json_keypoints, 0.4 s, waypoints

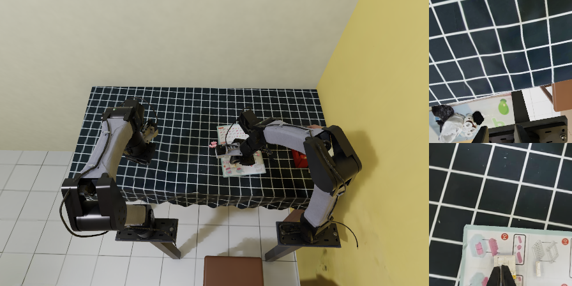R 256 -21 44, -7 47 -88, 98 21 3, 3. L 201 293 137, -1 0 -100, -25 -97 0, 25. Camera -174 30 879, 52 2 -85, 3 -100 -1
{"right": {"points": [264.5, -77.0, 150.0, 244.4, -23.0, 44.1, 266.6, -18.2, 44.8]}, "left": {"points": [201.9, 292.4, 257.0, 195.1, 270.7, 137.0, 206.6, 314.7, 137.0]}}

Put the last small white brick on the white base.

{"right": {"points": [264.3, -78.0, 134.1, 240.6, -26.2, 28.0, 261.4, -21.7, 27.7]}, "left": {"points": [202.0, 292.2, 257.0, 195.0, 270.1, 137.0, 206.7, 314.7, 137.0]}}
